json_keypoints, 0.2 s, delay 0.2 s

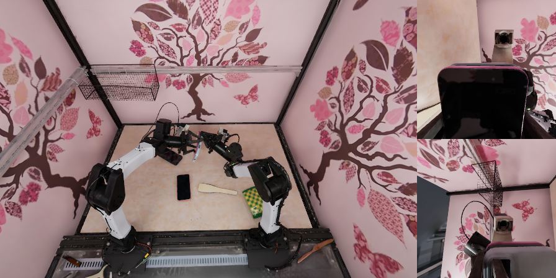R 425 -31 263, 58 76 28, 5 31 -95, 6. L 384 -4 234, 11 -94 -32, -6 -33 94, 74. Camera -127 -41 893, 64 -2 -77, -3 -100 0
{"right": {"points": [354.3, -122.1, 230.1, 423.9, -34.6, 275.7, 425.1, -26.6, 251.0]}, "left": {"points": [371.2, 108.5, 272.0, 381.1, -19.9, 278.0, 386.9, 11.1, 189.1]}}

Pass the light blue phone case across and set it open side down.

{"right": {"points": [354.0, -122.2, 229.7, 424.1, -34.0, 272.4, 425.1, -27.9, 253.4]}, "left": {"points": [369.5, 108.0, 271.5, 380.0, -23.4, 285.6, 386.2, 13.8, 179.8]}}
